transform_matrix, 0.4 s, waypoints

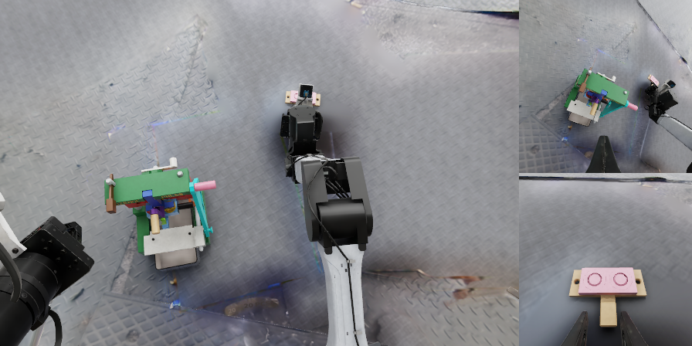R 619 -318 36, 82 -34 -46, -39 -92 0, 32. L 323 138 427, 66 -16 -73, 22 -89 39, 0. Camera 165 -64 875, 34 -10 -93, -29 -96 0
right matrix: 0.420 -0.387 0.821 0.619 -0.180 -0.922 -0.343 -0.318 0.890 -0.004 -0.457 0.036; gripper: 0.032
left matrix: 0.716 0.220 0.663 0.323 0.419 -0.894 -0.156 0.138 0.559 0.389 -0.732 0.427; gripper: 0.000

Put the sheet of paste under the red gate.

right matrix: 0.427 -0.387 0.817 0.629 -0.181 -0.922 -0.343 -0.326 0.886 -0.001 -0.463 0.014; gripper: 0.031
left matrix: 0.716 0.219 0.663 0.323 0.418 -0.895 -0.156 0.138 0.559 0.389 -0.732 0.428
